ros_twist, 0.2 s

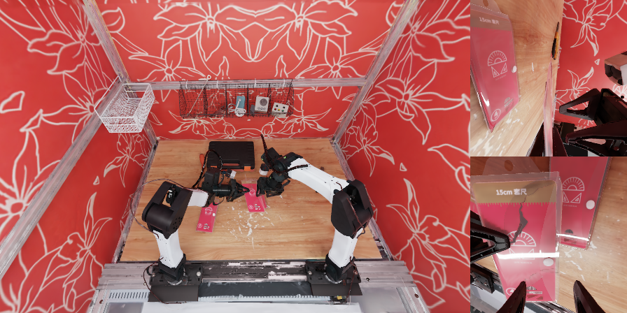R 288 -55 123, -6 35 -93, 12 -93 -36, 51. L 318 18 105, 13 -95 -30, 6 -29 95, 8. Camera -131 61 897, 64 1 -77, -1 -100 -2

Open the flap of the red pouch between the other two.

right_twist: {linear: {x: 0.000, y: 0.002, z: 0.002}, angular: {x: 0.00, y: 0.00, z: 0.00}}
right_gripper: {position: 0.050}
left_twist: {linear: {x: 0.005, y: 0.000, z: 0.009}, angular: {x: -0.03, y: -0.05, z: -0.02}}
left_gripper: {position: 0.000}
